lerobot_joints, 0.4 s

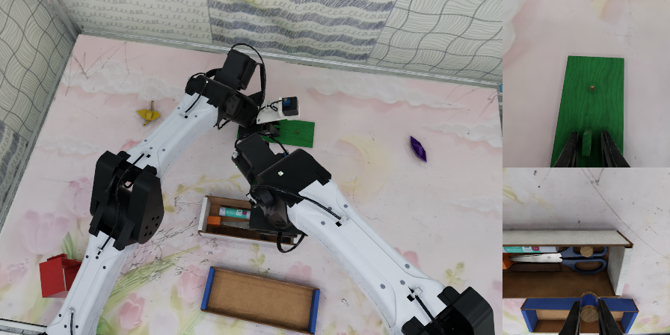R joints 43 122 106 -76 0 42, 293 -24 95, -3 -2 -100, 2 -100 2, 17. L joints -20 157 140 -47 32 57, 540 8 18, 14 -64 -75, -99 -12 -8, 24. Camera 150 12 767, 35 4 -94, 15 -99 1
{"right_j1.pos": 43.4, "right_j2.pos": 122.0, "right_j3.pos": 105.7, "right_j4.pos": -75.5, "right_j5.pos": 0.0, "right_j6.pos": 42.0, "right_grip.pos": 19, "left_j1.pos": -19.8, "left_j2.pos": 156.6, "left_j3.pos": 140.1, "left_j4.pos": -47.3, "left_j5.pos": 31.9, "left_j6.pos": 57.2, "left_grip.pos": 27}

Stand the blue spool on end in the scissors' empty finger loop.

{"right_j1.pos": 43.2, "right_j2.pos": 120.8, "right_j3.pos": 102.7, "right_j4.pos": -72.8, "right_j5.pos": -0.6, "right_j6.pos": 42.6, "right_grip.pos": 15, "left_j1.pos": -19.5, "left_j2.pos": 158.1, "left_j3.pos": 142.2, "left_j4.pos": -48.0, "left_j5.pos": 34.0, "left_j6.pos": 58.2, "left_grip.pos": 28}
